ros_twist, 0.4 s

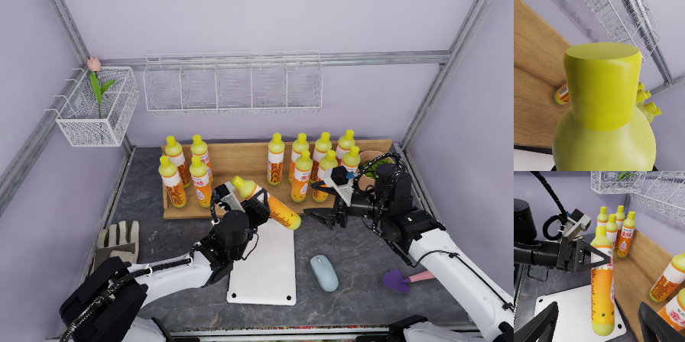R 288 -83 295, 35 90 -27, 93 -36 3, 76. L 349 48 220, 93 -35 -15, -11 -62 78, 46. Camera -118 55 898, 64 -1 -77, -1 -100 0

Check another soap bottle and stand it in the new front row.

right_twist: {linear: {x: -0.001, y: 0.008, z: 0.003}, angular: {x: -0.01, y: 0.00, z: -0.06}}
right_gripper: {position: 0.076}
left_twist: {linear: {x: 0.164, y: -0.091, z: -0.042}, angular: {x: 1.55, y: -0.50, z: -0.15}}
left_gripper: {position: 0.000}
